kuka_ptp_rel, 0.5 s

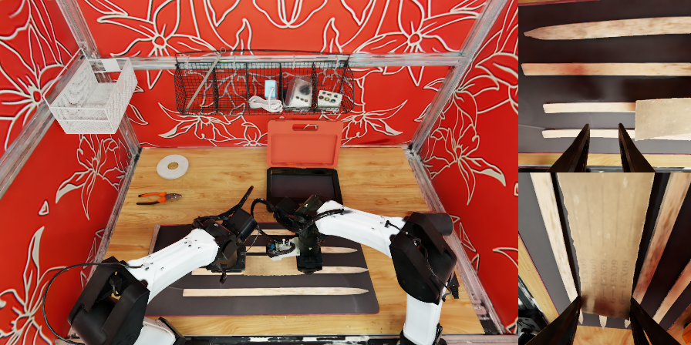R joints 47 110 79 -64 0 -44, 227 -64 57, -6 -6 -100, 100 -1 -6, 58. L joints -38 82 50 -49 -8 -37, 217 162 66, 19 2 -98, -1 -100 -2, 37. Camera -124 69 875, 65 0 -76, -1 -100 -1

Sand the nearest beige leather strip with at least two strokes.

R: PTP_REL {A1 0.16, A2 0.76, A3 0.87, A4 -0.11, A5 -0.02, A6 0.17}
R: GRIP(42.2)
L: GRIP(37.0)
